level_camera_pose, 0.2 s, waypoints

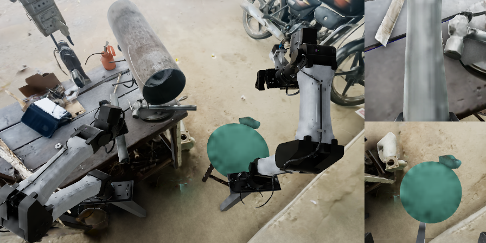R 314 547 490, -5 89 44, 100 3 6, 95. L -288 716 423, -10 76 64, 95 -11 28, 37. Camera 848, -2 85 52, 100 2 0
R579637372495589544600503506095 L428679356490576564595489528037

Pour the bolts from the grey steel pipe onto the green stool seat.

L434679348490578562596491527000
